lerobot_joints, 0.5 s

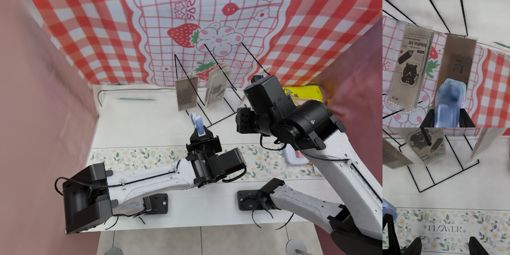R joints 33 64 76 -75 12 31, 220 -127 268, 49 8 -87, 1 -100 -9, 51. L joints -73 79 50 -35 -61 104, 222 5 182, 90 6 -43, -16 96 -22, 27. Camera -30 55 799, 39 -3 -92, -4 -100 1
{"right_j1.pos": 33.3, "right_j2.pos": 63.6, "right_j3.pos": 76.5, "right_j4.pos": -75.2, "right_j5.pos": 11.7, "right_j6.pos": 30.7, "right_grip.pos": 54, "left_j1.pos": -73.5, "left_j2.pos": 79.1, "left_j3.pos": 49.6, "left_j4.pos": -35.1, "left_j5.pos": -61.3, "left_j6.pos": 104.1, "left_grip.pos": 28}

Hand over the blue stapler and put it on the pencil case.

{"right_j1.pos": 34.7, "right_j2.pos": 70.0, "right_j3.pos": 86.6, "right_j4.pos": -79.7, "right_j5.pos": -2.1, "right_j6.pos": 21.1, "right_grip.pos": 54, "left_j1.pos": -80.2, "left_j2.pos": 84.6, "left_j3.pos": 58.0, "left_j4.pos": -40.2, "left_j5.pos": -66.6, "left_j6.pos": 108.1, "left_grip.pos": 23}
